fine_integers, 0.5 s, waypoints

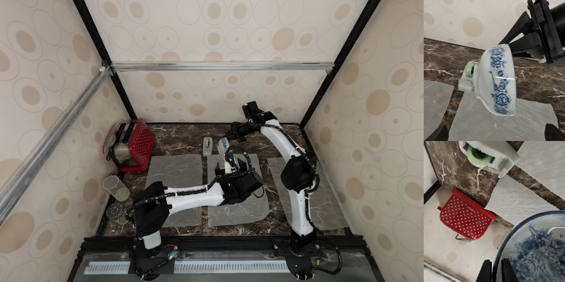R 445 -12 206, 11 75 -66, -82 -30 -48, 7. L 293 -16 216, 95 10 -30, 15 -98 14, 87. Camera -124 64 881, 63 -1 -77, -1 -100 0
44475,-1186,20643,-20209,11320,3770,750,29273,-1639,21639,24926,3172,18417,8713

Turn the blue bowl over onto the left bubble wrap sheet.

44255,-870,22057,-20105,11051,3707,0,29373,-1541,22029,24816,3383,18493,8804
